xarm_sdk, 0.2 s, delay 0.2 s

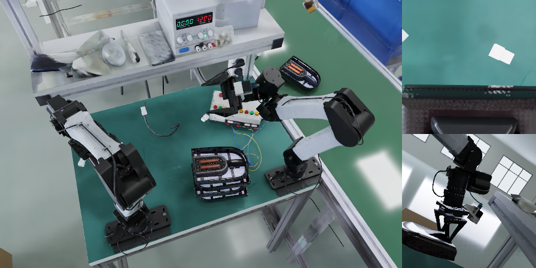R 185 -20 306, 0 98 17, 84 -9 53, 79. L 233 333 159, 28 -15 -95, 34 -90 25, 59. Camera -425 224 1031, 55 -20 -81, -34 -94 0
right.set_servo_cartesian([184.8, -20.3, 305.8, 71.8, -55.9, -164.5])
right.set_gripper_position(707)
left.set_servo_cartesian([233.2, 332.7, 158.7, 165.2, -11.8, 23.9])
left.set_gripper_position(534)

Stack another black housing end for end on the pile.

right.set_servo_cartesian([152.1, -40.3, 368.2, 59.6, -48.8, -151.8])
right.set_gripper_position(713)
left.set_servo_cartesian([227.7, 268.7, 190.6, 152.9, -2.2, 31.4])
left.set_gripper_position(172)
